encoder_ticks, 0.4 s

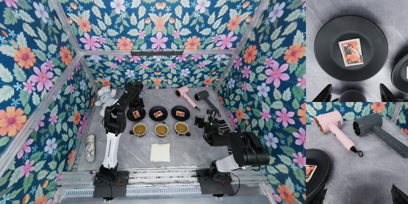R joints -1 85 18 45 6 6, 369 -323 80, 91 -10 -41, -12 -99 -4, 96. L joints -17 131 124 -78 -1 -31, 442 175 100, 6 1 -100, 24 -97 1, 67. Camera -126 67 876, 64 -2 -77, -2 -100 0
2041,3017,2250,2560,2112,2115,96,1850,3537,3455,1158,2037,1693,67

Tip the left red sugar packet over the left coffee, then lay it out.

2041,3017,2250,2560,2112,2115,96,1871,3605,3535,1109,2054,1623,66
